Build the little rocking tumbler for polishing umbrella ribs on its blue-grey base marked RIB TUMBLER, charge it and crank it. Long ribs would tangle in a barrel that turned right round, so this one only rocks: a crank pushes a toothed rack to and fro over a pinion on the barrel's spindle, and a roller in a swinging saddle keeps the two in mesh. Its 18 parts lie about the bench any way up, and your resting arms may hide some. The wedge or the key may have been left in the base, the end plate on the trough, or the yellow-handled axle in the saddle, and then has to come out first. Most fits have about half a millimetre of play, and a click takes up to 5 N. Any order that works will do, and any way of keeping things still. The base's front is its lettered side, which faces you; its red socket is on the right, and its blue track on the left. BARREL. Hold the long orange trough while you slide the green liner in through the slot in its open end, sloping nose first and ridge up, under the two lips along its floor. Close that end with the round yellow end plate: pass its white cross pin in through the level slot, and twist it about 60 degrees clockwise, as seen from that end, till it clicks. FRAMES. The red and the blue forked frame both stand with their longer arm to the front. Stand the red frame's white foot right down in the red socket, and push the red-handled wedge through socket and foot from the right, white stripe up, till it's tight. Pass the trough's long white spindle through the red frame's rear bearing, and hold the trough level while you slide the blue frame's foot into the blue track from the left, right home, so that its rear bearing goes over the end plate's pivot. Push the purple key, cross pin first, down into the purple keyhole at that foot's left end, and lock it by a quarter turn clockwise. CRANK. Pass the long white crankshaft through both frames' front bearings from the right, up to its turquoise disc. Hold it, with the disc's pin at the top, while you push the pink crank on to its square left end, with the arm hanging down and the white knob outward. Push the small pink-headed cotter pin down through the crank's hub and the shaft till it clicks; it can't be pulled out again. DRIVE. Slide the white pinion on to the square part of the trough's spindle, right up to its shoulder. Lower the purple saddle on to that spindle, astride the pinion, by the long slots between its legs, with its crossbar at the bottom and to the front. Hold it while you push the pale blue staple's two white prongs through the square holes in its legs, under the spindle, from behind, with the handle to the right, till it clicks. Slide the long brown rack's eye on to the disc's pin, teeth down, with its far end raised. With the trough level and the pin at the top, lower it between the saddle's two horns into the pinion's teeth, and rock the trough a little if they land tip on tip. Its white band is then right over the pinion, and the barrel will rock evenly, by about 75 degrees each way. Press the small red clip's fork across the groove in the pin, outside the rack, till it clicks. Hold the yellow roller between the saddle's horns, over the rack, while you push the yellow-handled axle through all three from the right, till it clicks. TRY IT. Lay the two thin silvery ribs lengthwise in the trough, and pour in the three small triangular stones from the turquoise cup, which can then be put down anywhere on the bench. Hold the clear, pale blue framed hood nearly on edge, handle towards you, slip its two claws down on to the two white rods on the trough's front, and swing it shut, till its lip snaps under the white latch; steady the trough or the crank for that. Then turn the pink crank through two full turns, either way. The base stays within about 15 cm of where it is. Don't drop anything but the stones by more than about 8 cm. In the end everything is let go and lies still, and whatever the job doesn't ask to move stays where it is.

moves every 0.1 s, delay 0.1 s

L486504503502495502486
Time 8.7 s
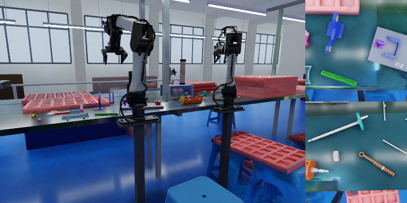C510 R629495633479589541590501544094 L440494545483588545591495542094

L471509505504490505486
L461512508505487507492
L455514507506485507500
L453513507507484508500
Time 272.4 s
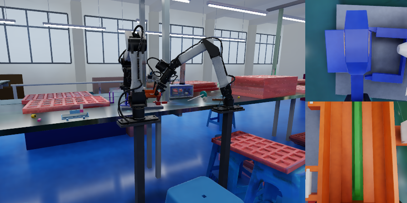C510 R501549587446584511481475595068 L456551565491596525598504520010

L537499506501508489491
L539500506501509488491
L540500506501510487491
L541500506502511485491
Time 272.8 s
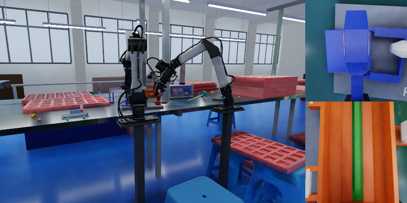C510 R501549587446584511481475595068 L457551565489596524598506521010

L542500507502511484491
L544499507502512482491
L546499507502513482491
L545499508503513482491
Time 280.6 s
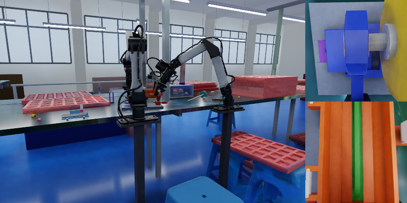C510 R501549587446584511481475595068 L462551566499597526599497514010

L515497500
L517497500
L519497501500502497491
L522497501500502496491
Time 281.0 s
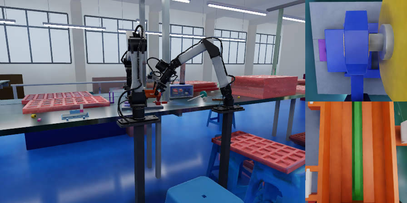C510 R501549587446584511481475595068 L463551566497597525599499515010

L522497501500502495491
L522497501501503494491
L524497502501503493491
L527497502501504492491
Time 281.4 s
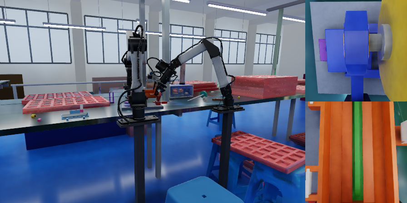C510 R501549587446583511481475595068 L463551566496597525599500515010

L530497502501505491491
L533497502501506489491
L534497503501506488491
L537497503502507487491
L540496503502508486491
L542496503502508485491
L541496503502508486491
L541496503502508486491
L541496503502508486491
L541496503502508486491
L541496503502508486491
L541496503502508485491
L541496503502508485491
L541496503502508486491
L537497503502508487491
L533497502501508488491
L530497502501508488491
L526498502501508489491
L522498501501508490491
L520498501501507490491
L516499501501507491491
L513499501501506492491
L511499500501506493491
L515499501501506493491
L519499502501505493491
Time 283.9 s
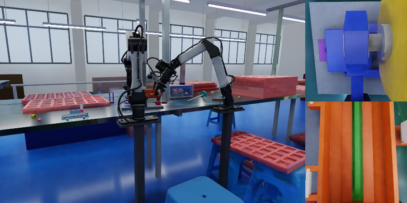C510 R501549587446583511481475595068 L463551566498597526599499514010

L521499502501505492491
L519499501500504493491
L523499501501505492491
L526498501501506490491
L528498502501507489491
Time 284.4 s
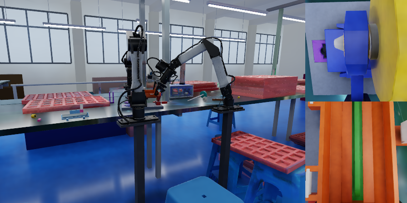C510 R501549587446583511481475595068 L464551566500597526599497512010

L529498501501508488491
L532498502501508487491
L535498502501509485491
L538497502502510484491
L537497502502510484491
L537497502502510484491
L537497502502510484491
L537497502502510484491
L537497502502510484491
L537497502502510484491
L537497502502510484491
L537497502502510484491
L537497502502510484491
L528498502501507488491
L521498501501505491491
L516498501501504493491
L514498501501503494491
L510499501501502496491
L507499501500502497491
L504499500500501498491
L501499500500500500491
L498499500500499501491
L497499500
L499499500
L500499499500500500491
L500499499500500500514
L500499499500500500514
L500499499500500500512
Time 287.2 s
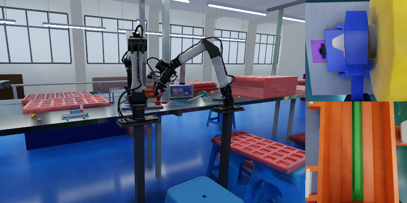C510 R501549587446583511481475595068 L464551566500596526599497512022

hold
L500500498
L500500498
L500500498
L500500498
L500500498
L500500498
L500500498
L500500498
L500500498
L500500498
L500500498
L500500498
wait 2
R500500500500500500514
R500500500500500500514
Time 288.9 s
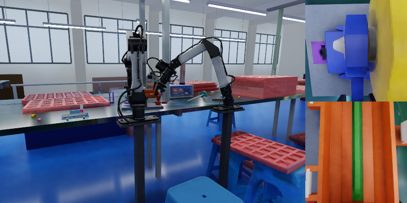C510 R501549587446583511481475595068 L464551566499596527599497512022

R500500500500500500513
R505503499
R506504498499500497500
R506504498499500497500
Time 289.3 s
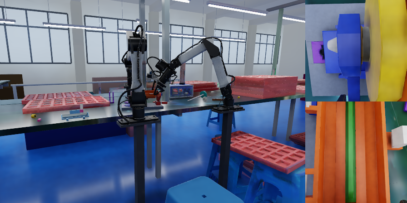C510 R500548587444582512482474595080 L464551566500596526599497512022

R506504498499500497500
R506504498499500497500
R506504498499500497500
R506504498499500497500
R506504498499500497500
R505504499
R505503499
R503502499
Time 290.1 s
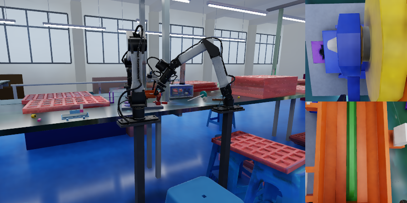C510 R501548587445583512482474595080 L464551566500596526599497512022

R502501500
hold
hold
hold
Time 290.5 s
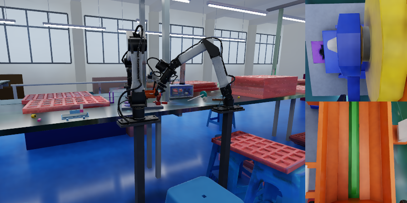C510 R501549587446584511481475595080 L464551566500596526599497512022

R508492498500500499500 L501490494498500500500
R516485496 L503480487497500499500
R522476495 L502470486
R524473494500500499500 L501462491
R531477496500501497500 L501456495
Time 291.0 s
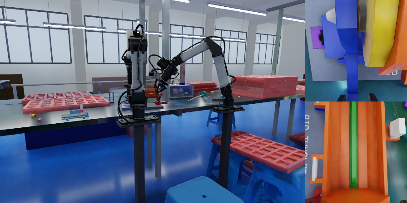C510 R505540586444582512482474595080 L466546562501597523599496513022

R538483499499502494500 L502456494500501500500
R545493507499505492500 L501454498500501499521
R550501514499507492500 L499453503500501499521
R551509518499508491500 L498454507501502499511
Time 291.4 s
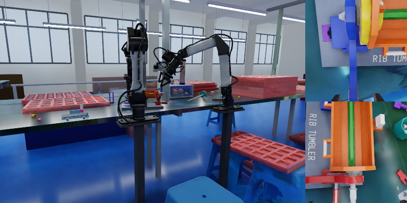C510 R515531587445583514485474595080 L466532562501597525599496512042

R549514521499510490500 L497456509502502499500
R545514524500510490500 L496460510501502499500
R544514525500510490500 L496463511500502499500
R543514526500510490500 L495464515502502498500
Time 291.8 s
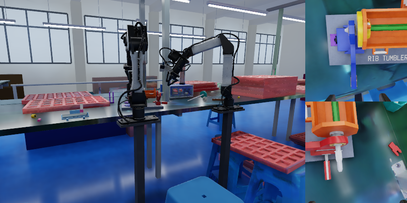C510 R528532595453586519494476597080 L465516565501595531599495511042

R541513526499510490500 L495464518504502498500
R540513526499510490500 L494464520506503498500
R531513518499507492500 L496474517505503499500
R533512519499508491500 L493480524508504498500
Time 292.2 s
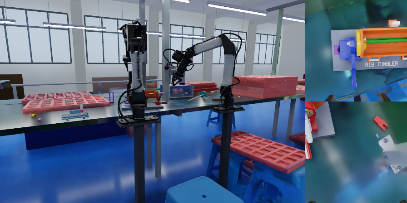C510 R538533604460589523505476597080 L464503570503592539599493509042

R536511520498509491500 L490485531510504498500
R541511525498511490500 L486483540514505498500
R543510527497512490500 L484487546517506499500
R542508526497511490500 L482489551521507500500
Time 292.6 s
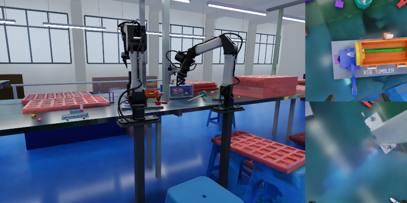C510 R548535612469592526515478596080 L461500574507589545599489507042

R540506525497511491500 L481492553522507501500
R538503526497511491500 L481495554522507502500
R537502528497511491500 L481498553522507503500
R536504528496511491500 L480498552522507503500
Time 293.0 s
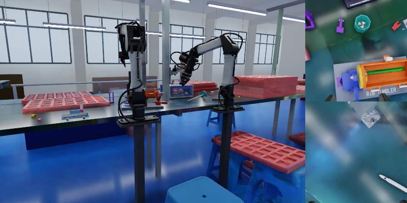C510 R560534620478593528527478594080 L457498584509580559599488500042

R537509528494511490500 L477501554523507505500
R538512527493511489500 L476502556524507506500
R538511526493510490500 L476505557524506507500
R538510525493510490460 L476512555522505507500
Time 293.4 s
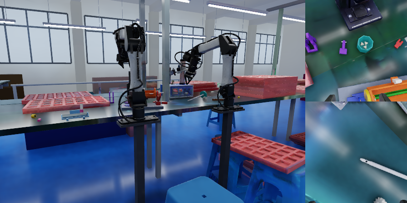C510 R571534630487595527539480590080 L453502594511570570599490495042

R539510525492511491460 L476518552520504507500
R538511524492510491464 L476521548519504507500
R538512524491510491485 L478525542516503507500
R539513522490510491492 L481528537515503507500
